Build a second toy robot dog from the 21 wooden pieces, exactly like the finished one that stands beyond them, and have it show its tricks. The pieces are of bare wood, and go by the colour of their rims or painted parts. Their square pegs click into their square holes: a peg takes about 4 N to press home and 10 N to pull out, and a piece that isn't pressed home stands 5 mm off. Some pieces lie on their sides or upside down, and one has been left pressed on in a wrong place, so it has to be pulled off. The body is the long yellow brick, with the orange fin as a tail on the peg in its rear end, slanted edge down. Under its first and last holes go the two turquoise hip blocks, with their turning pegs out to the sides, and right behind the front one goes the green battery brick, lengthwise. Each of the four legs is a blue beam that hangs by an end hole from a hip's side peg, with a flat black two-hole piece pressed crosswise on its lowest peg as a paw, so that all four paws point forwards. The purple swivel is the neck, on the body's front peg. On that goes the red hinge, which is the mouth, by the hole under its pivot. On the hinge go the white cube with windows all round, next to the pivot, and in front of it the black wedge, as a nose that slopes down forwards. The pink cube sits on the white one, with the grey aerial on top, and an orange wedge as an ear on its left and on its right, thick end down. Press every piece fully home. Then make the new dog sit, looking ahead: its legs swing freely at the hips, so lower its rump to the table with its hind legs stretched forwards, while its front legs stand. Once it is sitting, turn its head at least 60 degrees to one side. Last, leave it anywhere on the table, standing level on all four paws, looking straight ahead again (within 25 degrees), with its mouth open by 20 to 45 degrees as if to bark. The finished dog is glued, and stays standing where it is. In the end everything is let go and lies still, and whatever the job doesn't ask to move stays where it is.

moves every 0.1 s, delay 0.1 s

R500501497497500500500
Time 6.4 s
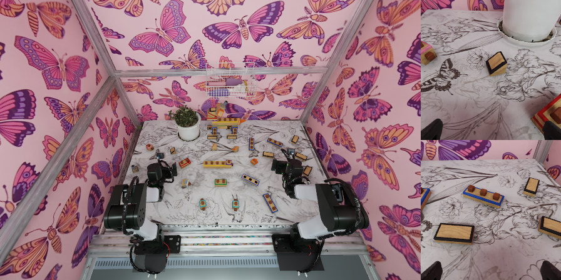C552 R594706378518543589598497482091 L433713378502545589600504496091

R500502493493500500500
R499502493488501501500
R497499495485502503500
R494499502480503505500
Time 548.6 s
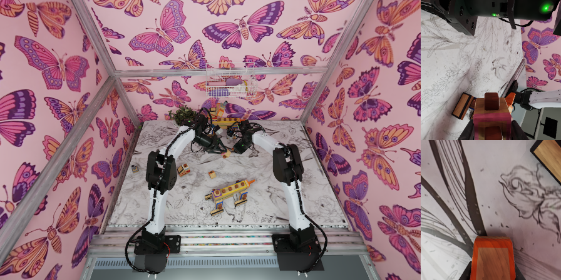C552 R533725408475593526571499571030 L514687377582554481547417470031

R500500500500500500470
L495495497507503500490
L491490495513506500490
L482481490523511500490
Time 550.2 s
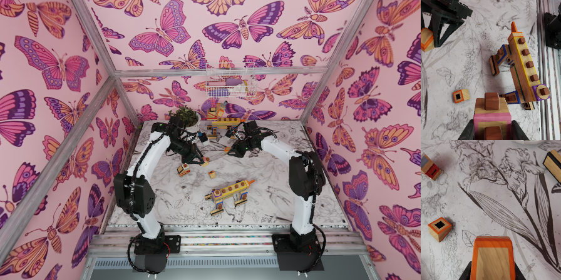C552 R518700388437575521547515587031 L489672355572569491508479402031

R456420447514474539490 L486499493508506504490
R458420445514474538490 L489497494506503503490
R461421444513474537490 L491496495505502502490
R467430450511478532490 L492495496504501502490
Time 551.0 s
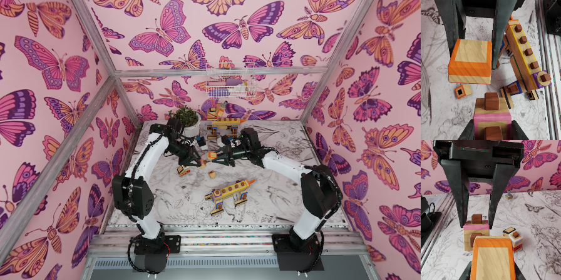C552 R496670358403524495498512599031 L486674353569571491501487401031

R491493490501497504490 L496498498
R496496494500498503490 L498501499
R499498496
R501499498
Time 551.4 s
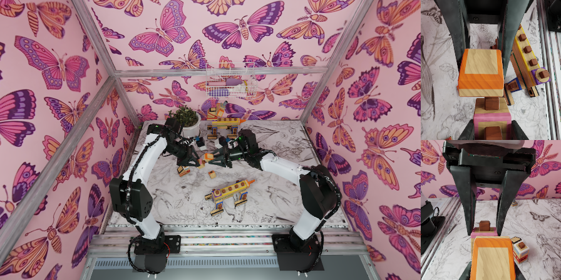C552 R493668356403521493495511599031 L485673352568573493501490401031

R501500498
R501500497
R501500497
R501499498
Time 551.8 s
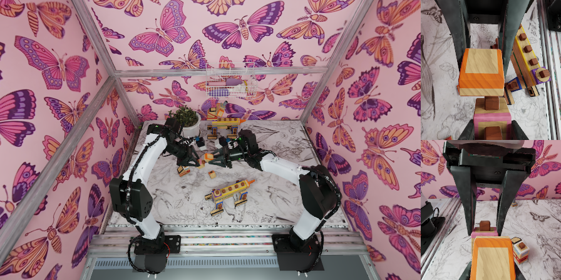C552 R493668356402520493495511599031 L485673352568573493501490401031

R501497499
R501498499
hold
hold
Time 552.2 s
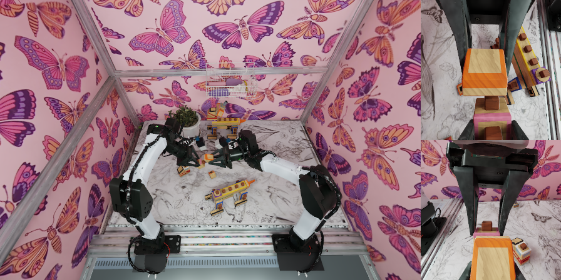C552 R493668355402520492494511599031 L484673352568573493501490401031

hold
hold
R500502499
R499504497
R499504497
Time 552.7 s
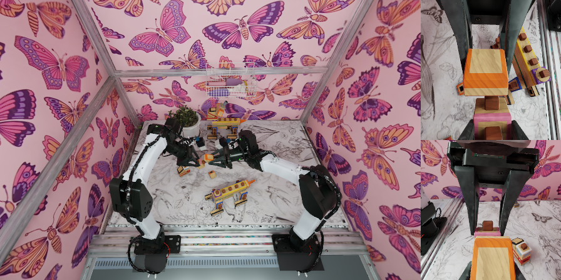C552 R493669355402520491494511599031 L484673352568573493501490401031

R498503497
R498499498
R498498498
R498498498
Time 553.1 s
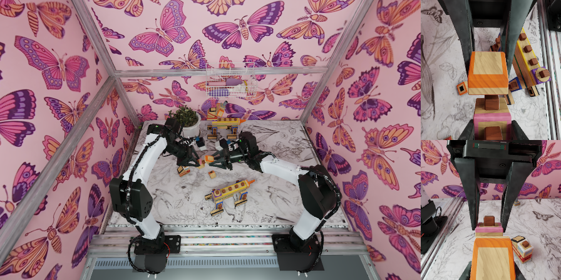C552 R493670354402520491494512599031 L484673352568573493501490401031

R498498498
R498498498
R498497499
R499497500
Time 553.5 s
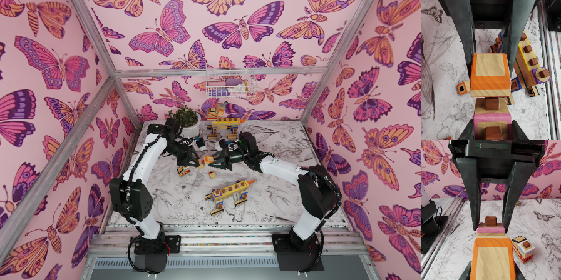C552 R493670354402520491493512599031 L484673352568573493501490401031

R500498501
R500498502
R500498501
R500498500
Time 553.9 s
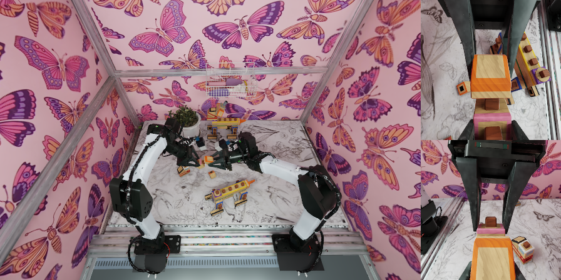C552 R493670354402520491493512599031 L484673352568573493501490401031

R500497500
R500497500
R500498500
hold
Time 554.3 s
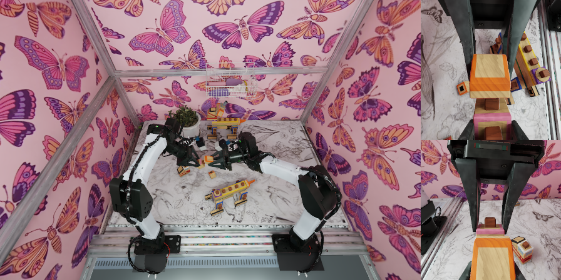C552 R493670354402520492494511599031 L484673352568573493501490401031

hold
hold
R500498500
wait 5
R500499501500499501490
R501499503499499503490
R501499502499499503490
R501500502499498502490
R501503501
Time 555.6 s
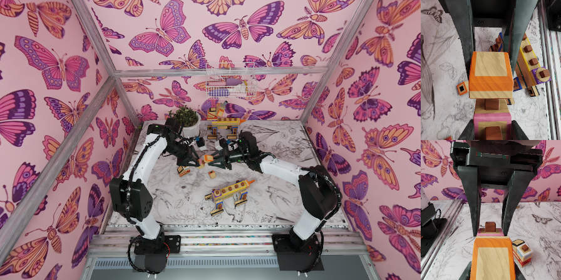C552 R493668354402518492494510599031 L485673352568573493501489401031

R501505501
R501505501
R501505502
R501505502
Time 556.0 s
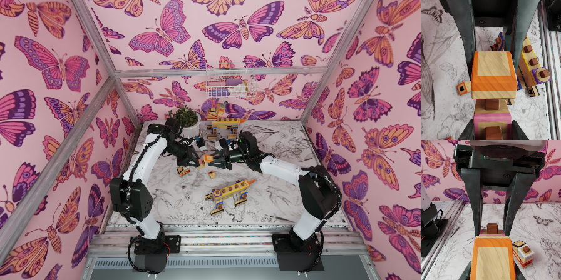C552 R493668354402517491492511599031 L485673352568573493501489401031

R500506502
R500506502
R499505502
R499502501
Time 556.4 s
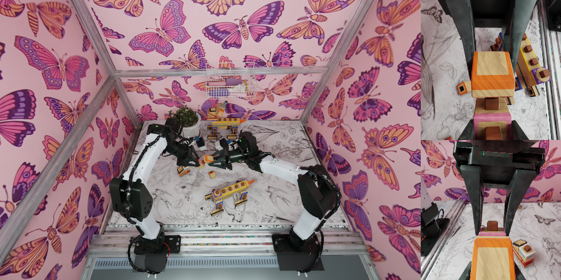C552 R493669354402517490492512599031 L485673352568573493501489401031

hold
hold
hold
R496501499
R492502497
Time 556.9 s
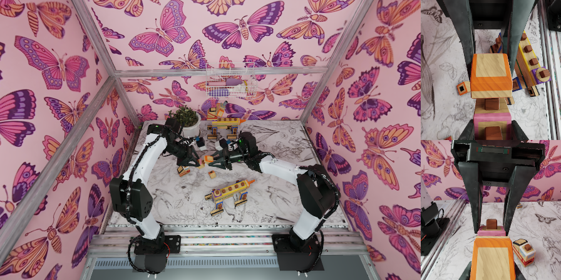C552 R493670354402517489492512599031 L485673352568573493501489401031

R491504498500500499490
R490505498
R492504499
R495503500
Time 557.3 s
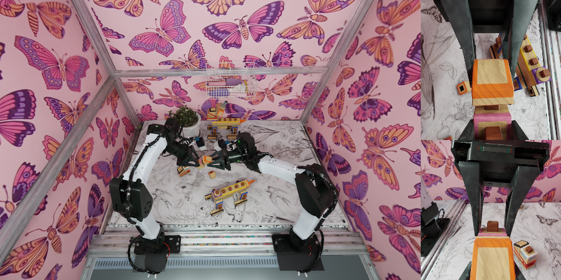C552 R491670354402517489490512599031 L484673352568573493501489401031

R496503499
R496504499
R496503499
R497503499
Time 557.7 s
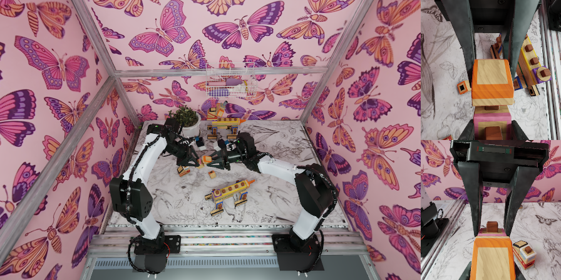C552 R491670354402518489491511599031 L484673353568573493501489401031

R497503498
R498502498 L501498500
R499502498 L502498500
R500502499 L502498500
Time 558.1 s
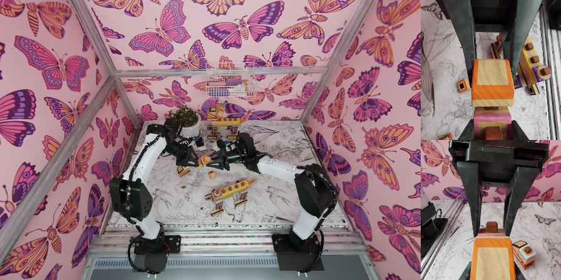C552 R490670354402518490492511599031 L483673352567574493502489401031

R500502499 L502498500
R500502499 L502497500
R500502499 L502498500
R500502499 L502498500
R500502499 L502498500
R500502499 L502498500
R500502499 L502498500
R500502499 L502498500
R500502499 L502498500
R507499502 L502498500
R513497504500501501490 L502498500
R513497504 L502498500
R512497503 L501498500
R510497501
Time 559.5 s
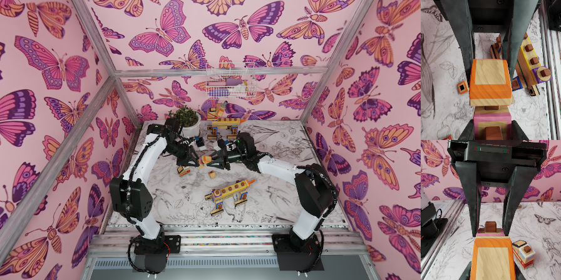C552 R491670354402518490492512599031 L484673353568573493501489401031

R509498501
R509497501
R509498501
R507497500
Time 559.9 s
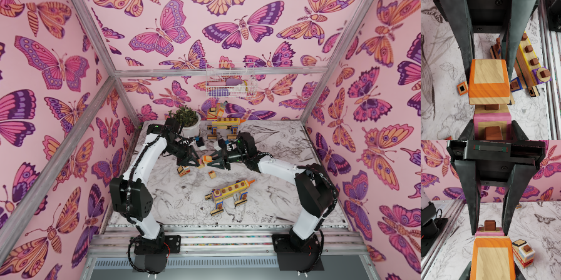C552 R492671355402518490492512599031 L484673352569572493501489401031

R505495500 L498500501
R503493499 L497501501
R502493499 L497502501
R501494499 L496502501
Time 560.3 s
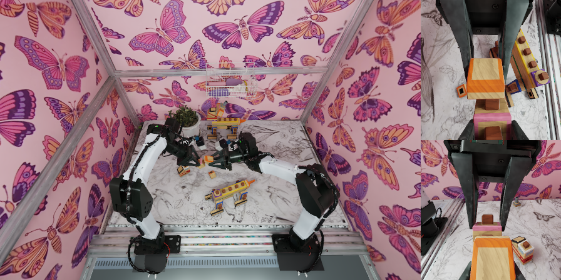C552 R493671355402518491493513599031 L485672352570571493501489401031

R501495499 L496503501
R500496500 L496503501
R500498500 L496504500
L497504500
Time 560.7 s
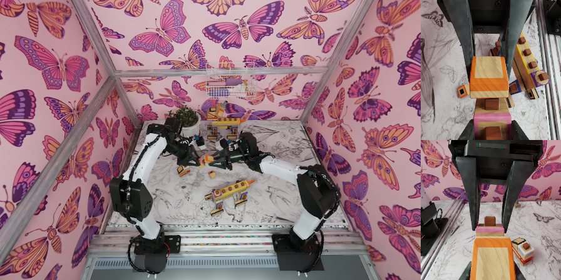C552 R493670354402517491493512599031 L485672353570571493501489401031

L497503500
L497503500
L498502500
hold
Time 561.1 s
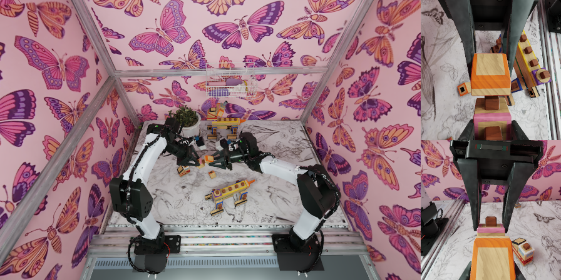C552 R493670354402517491493512599031 L484672353569572493501490401031

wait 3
R497499499
R495499498500499500490
R495499498
R495499498
R495499499
R496499499
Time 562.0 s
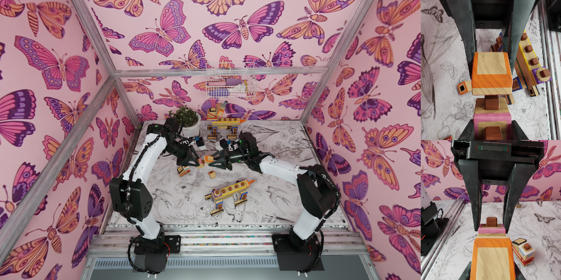C552 R493670354402517490492512599031 L484673352568573493501489401031

R496499500
R496499500
R497499501
R499500502
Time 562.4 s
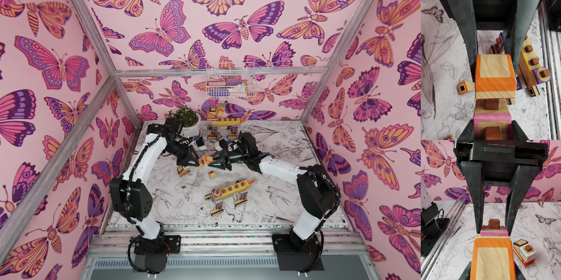C552 R492669353402517490491512599031 L484673353568573493501490401031

R500502502
R500503502
R500503502
R500503502
R500503501
R502504504
R504505506499502499490
R504505507
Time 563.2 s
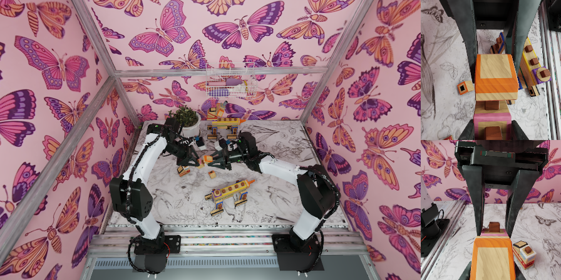C552 R492669353402517489491511599031 L484673353568573493501489401031

R503505505
R503504504
R502504504
R502503503
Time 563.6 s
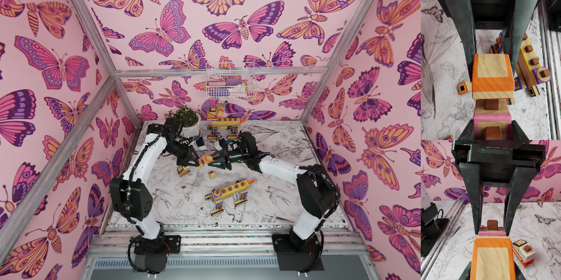C552 R492669354402517490492512599031 L484673353568573493501489401031

R502503503
R502503503
R501502502
R501502501
hold
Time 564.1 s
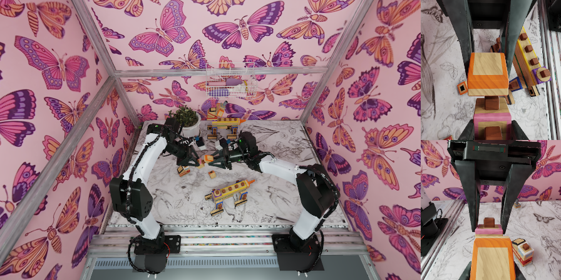C552 R493670355402518490493512599031 L484673353568573493501489401031

hold
hold
R498500497
R497500495501499500490
R497499495
R498499496
R498499497
R498499496
R498499496
R499499497
R499499497
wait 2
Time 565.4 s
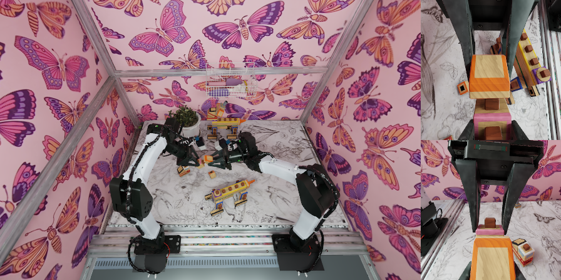C552 R492670354402518490492512599031 L484673353568573493501489401031

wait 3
R499501499
R497502499
R495503498499500500490
R493504499
R495504500
R496504501
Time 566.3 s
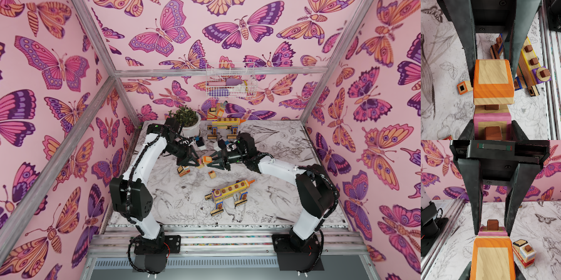C552 R491670354402518490492512599031 L484673353568573493501489401031

R496504501
R497504501
R497504500
R497503500
R497503500
R498503500
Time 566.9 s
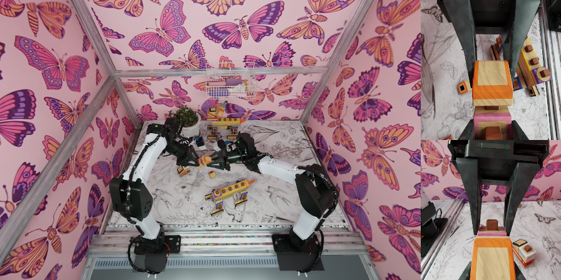C552 R491671354402518491493512599031 L484673353568573493501489401031

hold
hold
hold
R498508496496499497490 L506494501503501496490
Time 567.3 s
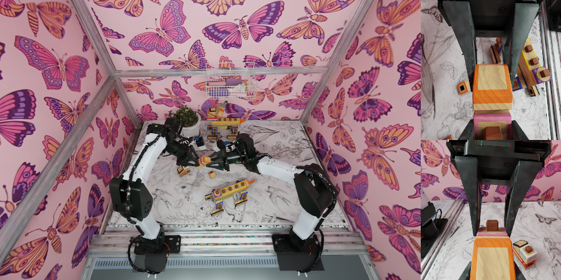C552 R490671354402518490492512599031 L484673353568573493501489401031

R496516492493498495490 L512487502506503492490
R494523487491497493490 L517480502507504488490
R492531483489496492490 L522474502509505485490
R493530484489496492490 L522474502508505485490
R494528485489497492490 L520474502508504485490
R495528485489497492490 L520474503509504485490
R495528485489497492490 L520474503509505485490
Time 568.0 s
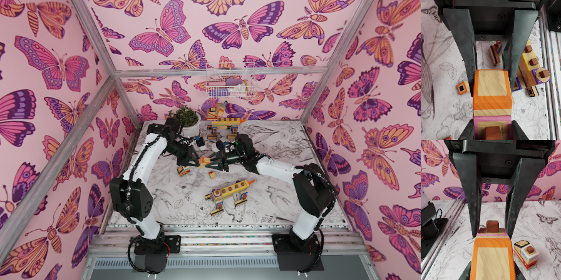C552 R489672353402518490492512599031 L484673352568573493501489401031

R495528485489497492490 L520474503509505485490
R495528485489497492490 L520474503509505485490
R501511494494498496490 L509488502505502493490
R507494503499500500490 L497502501502500501490
R507495503 L497501501
R506495502 L498501501
R505496501 L498501500
R505496501 L497501500
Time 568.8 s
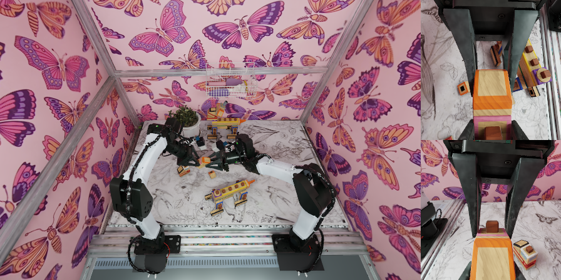C552 R490672354402518490492512599031 L485673353568573493501490401031

R505496501 L497501499
R505496501 L497501499
R505496500 L497501499
R504496499 L497501499
R503495499 L497500499
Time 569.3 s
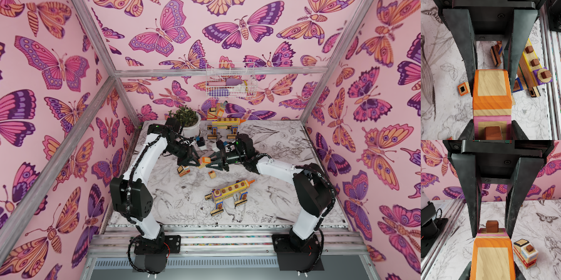C552 R490672354402518490492513599031 L485673353568573493501490401031

R502495499 L497499499
R502495500 L498499499
R502495500 L498500499
R502496500 L498500499
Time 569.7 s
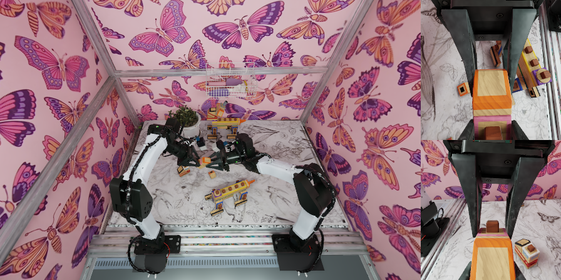C552 R490672353402518489491514599031 L485673352568573493501490401031

R502497500 L498501500
R501498500 L498502500
R501498501 L498502500
R501498501 L498502500
R501498500 L498502500
L498502500
L498502500
L498502500
L497502500
L498502500
L498502500
R501499501500500500520 L498502500
R501499501500500500520 L498502500
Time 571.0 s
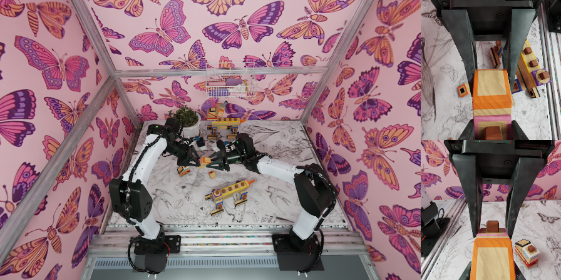C552 R490671353402518489491514599031 L485672352569572493500491400031

R500499501500500500517 L498502500
R496499500504501501500 L500501499496498500490
R494499499505500501500 L502500499495498499490
R494499499506500501500 L502500498495497498490
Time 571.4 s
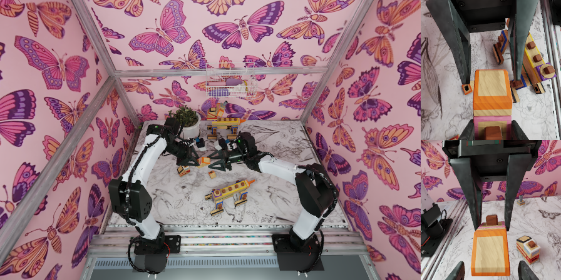C552 R492671354402518488492519598049 L484673353567574495498495400031

R495499501505501501500 L494496502502497501490
R497499502505501501500 L486492505508497503490
R498500503504502500500 L470485510519495507490
R499501503503501500500 L458479513527494511490
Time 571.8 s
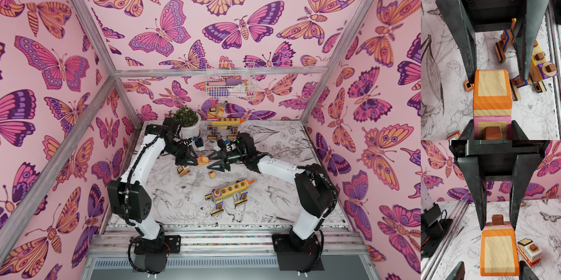C552 R491671353402518488491516598049 L481672354566575499501498400031

R499501502 L440487516530492518490
L429498520528491523490
L427523521517490525490
L429539522508491524490
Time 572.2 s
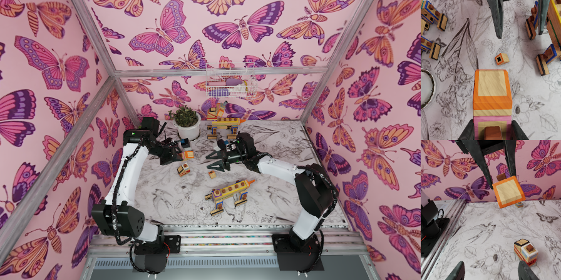C552 R491671354402518489492514599049 L463666357553580528511526404031

L437554518499493522490
L441560514494494520490
L447568508489496517490
L451573502485497514490
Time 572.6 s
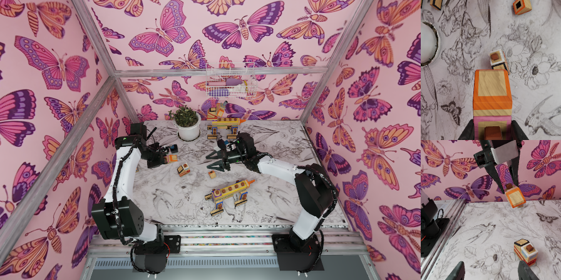C552 R491671354402518489492514599049 L443681360532590530516527405031

L456575495482498511490
L461575489481498509490
L469569488483499507490
L476563488486500505490
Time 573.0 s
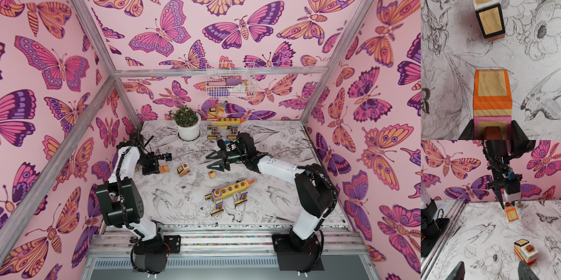C552 R491671354402518489492513599049 L430704358523596514519509402031

L486550493491501503490
L493541497495501502490
R500502500 L498530497497501501490
R500502500 L500523495497501500490
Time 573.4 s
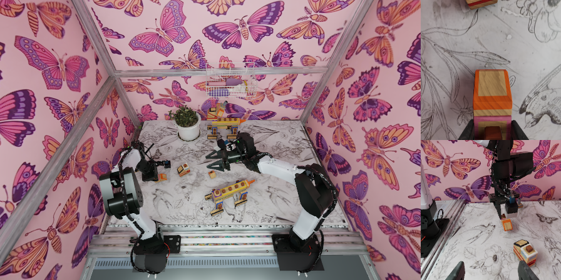C552 R491670354402518489492513599049 L425718355520598504520500402031

L501517495496501500490
L500513495496501500490
L500511495496501500490
R500502500 L501510495496501500490
